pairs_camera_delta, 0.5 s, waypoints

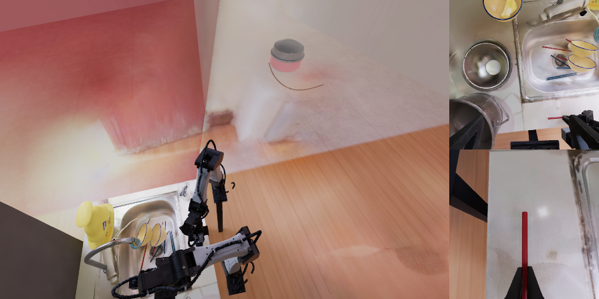R -124 498 1081, 11 95 28, -98 15 -14, 5. L -226 476 743, -44 59 68, -15 -79 59, 94. Camera 1334, 0 -61 -79

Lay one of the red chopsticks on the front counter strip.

R: position x=+12 y=+0 z=+14 rotation rx=+0.9 ry=-0.3 rz=-2.5 grip=+10
